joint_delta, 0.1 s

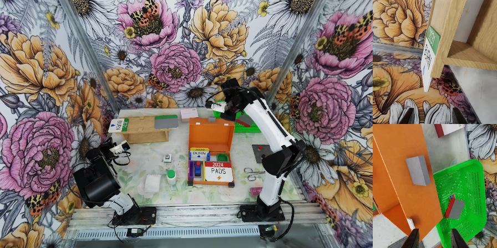R joints 24 108 124 -78 10 -53, 406 -146 294, 49 4 -87, 84 -27 47, 35. L joints 39 88 23 51 32 85, 351 468 140, 97 9 -21, -19 -26 -95, 41. Camera -155 65 881, 65 -2 -76, -2 -100 0

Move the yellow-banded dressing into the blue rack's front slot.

R536455437479439522501 L535624518687564536501
